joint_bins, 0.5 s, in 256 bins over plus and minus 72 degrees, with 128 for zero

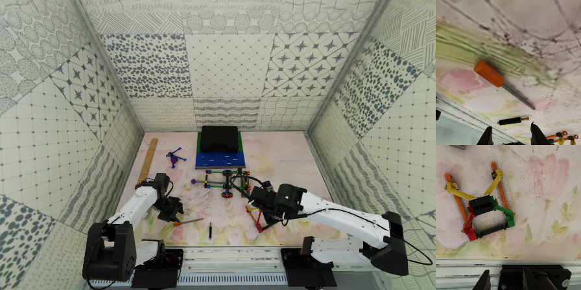R joints 62 72 63 -82 18 49, 135 -171 166, 24 -18 -95, 19 -96 22, 29. L joints -3 73 40 -62 23 -72, 155 233 68, -12 -39 -91, 94 -34 2, 34. Camera -99 53 877, 64 0 -77, -1 -100 -1

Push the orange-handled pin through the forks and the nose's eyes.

115 130 116 142 113 175 82 165 112 114 127 133 121 100
